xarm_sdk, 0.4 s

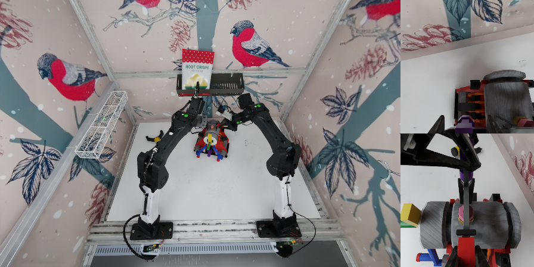R 469 -56 252, 19 73 -65, 97 -25 1, 14. L 503 61 270, 69 -18 -70, -25 -97 0, 39. Camera -124 54 897, 64 1 -77, -1 -100 -2
right.set_servo_cartesian([469.2, -55.7, 251.8, 179.2, -49.2, 76.2])
right.set_gripper_position(128)
left.set_servo_cartesian([502.7, 61.2, 269.8, 179.7, -45.9, -14.5])
left.set_gripper_position(360)

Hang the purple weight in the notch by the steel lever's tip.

right.set_servo_cartesian([468.7, -55.9, 252.9, 179.1, -49.7, 76.2])
right.set_gripper_position(367)
left.set_servo_cartesian([469.0, 70.4, 303.4, 169.2, -45.8, -1.0])
